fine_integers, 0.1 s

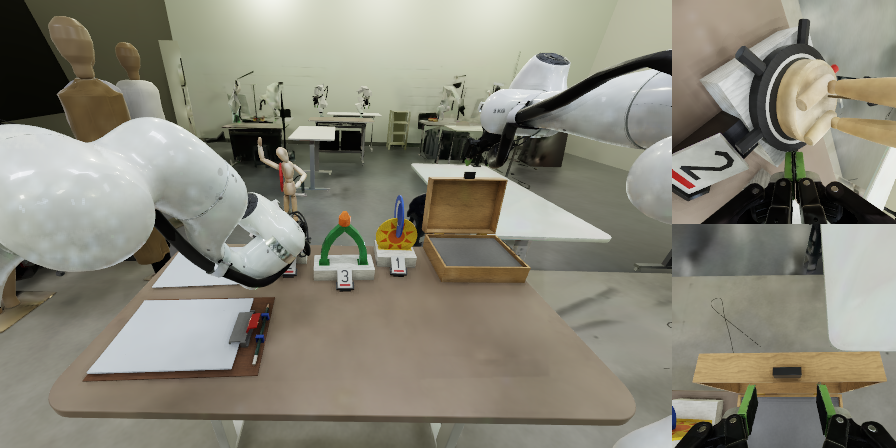R 807 -456 325, 57 1 -82, 2 -100 0, 58. L 678 115 67, 65 -27 -71, 66 -26 71, 0. Camera -87 5 555, 89 0 -46, 1 -100 1
80712,-45598,32466,-29884,-274,-9421,5759,67806,11494,6665,20172,13573,5535,0

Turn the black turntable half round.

80711,-45611,32452,-29883,-270,-9418,5764,67974,11113,6626,20156,13629,5588,0
